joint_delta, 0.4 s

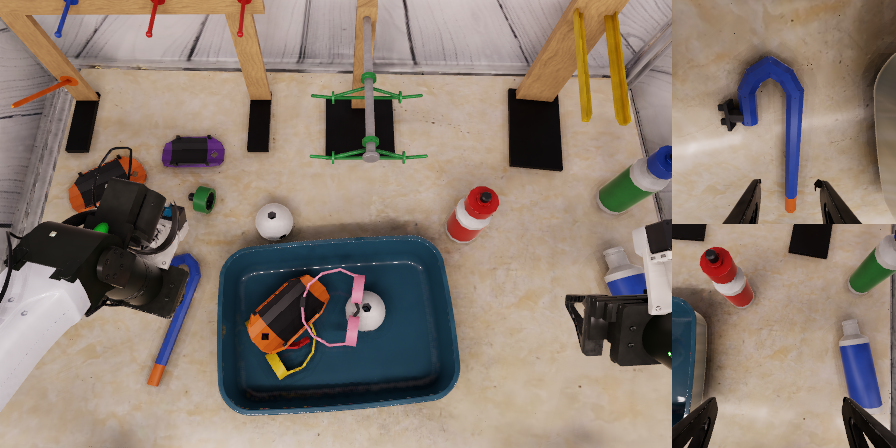R joints -12 61 64 -63 -9 -14, 255 -332 219, 53 6 -85, 7 -100 -2, 93. L joints -11 91 65 -61 -1 2, 278 254 88, 4 1 -100, -24 -97 -2, 44. Camera 154 -4 754, 34 1 -94, 2 -100 0

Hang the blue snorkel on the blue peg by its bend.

L496502497488499502499
